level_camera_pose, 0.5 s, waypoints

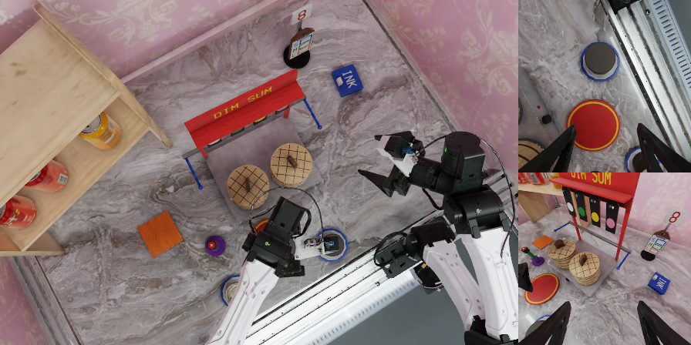R 236 898 198, -77 49 41, 46 -2 89, 79. L 83 1033 7, 36 93 -2, 7 -5 -100, 74. Camera 1144, 0 98 18, 100 0 0
R559724299423549541546498589079 L521758252536593498507495400074

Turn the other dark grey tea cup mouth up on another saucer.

R559725299423549541546499589080 L537763257548587487474500403078
